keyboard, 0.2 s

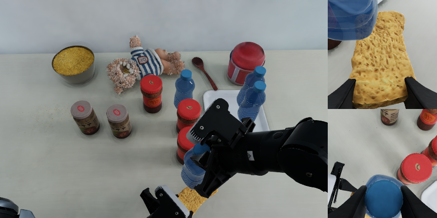R 74 441 185, -47 81 37, 62 0 79, 33. L 50 626 125, 61 58 54, 66 0 -75, 44. Camera 702, 0 84 55, 100 0 0

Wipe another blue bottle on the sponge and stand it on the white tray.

R> s1 x33 L> x44
